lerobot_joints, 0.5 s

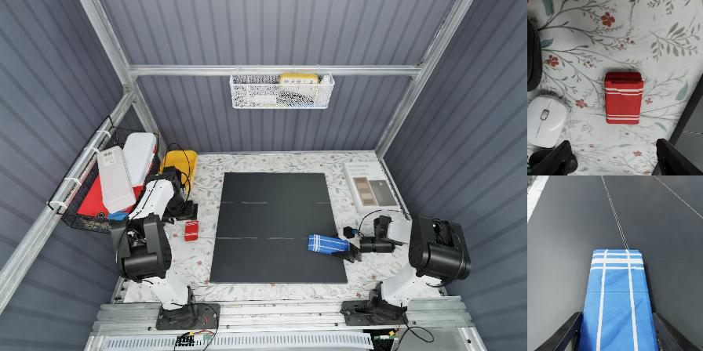R joints -18 97 32 -34 -60 -100, 222 -219 38, 19 85 -49, 98 -22 0, 61. L joints 10 99 75 -65 -4 3, 307 363 94, 0 4 -100, 12 -99 -4, 78. Camera -113 67 887, 63 -2 -78, -2 -100 1
{"right_j1.pos": -17.9, "right_j2.pos": 96.5, "right_j3.pos": 32.1, "right_j4.pos": -34.2, "right_j5.pos": -60.0, "right_j6.pos": -100.0, "right_grip.pos": 69, "left_j1.pos": 9.6, "left_j2.pos": 99.1, "left_j3.pos": 75.2, "left_j4.pos": -65.4, "left_j5.pos": -3.7, "left_j6.pos": 3.5, "left_grip.pos": 87}

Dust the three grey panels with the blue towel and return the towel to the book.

{"right_j1.pos": 3.5, "right_j2.pos": 87.2, "right_j3.pos": 22.0, "right_j4.pos": -2.0, "right_j5.pos": -56.1, "right_j6.pos": -63.8, "right_grip.pos": 61, "left_j1.pos": 9.6, "left_j2.pos": 99.1, "left_j3.pos": 75.2, "left_j4.pos": -65.4, "left_j5.pos": -3.7, "left_j6.pos": 3.5, "left_grip.pos": 88}
